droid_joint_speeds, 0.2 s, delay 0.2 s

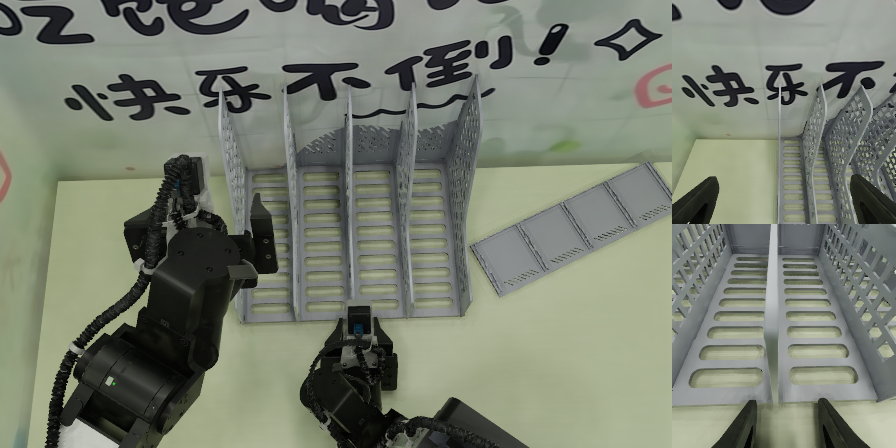R joints 48 103 22 42 44 28, 304 -67 13, 89 -6 -46, -5 -100 3, 44. L joints -33 74 81 -38 -27 -17, 358 92 342, 89 -3 -46, -2 -100 4, 93. Camera 56 -22 1050, 36 -2 -93, -5 -100 0

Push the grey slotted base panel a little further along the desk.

[0.13, -0.84, 0.08, -1.31, -0.06, 0.32, 0.52, 0.00, 0.00, 0.00, 0.01, 0.00, 0.00, 0.00]
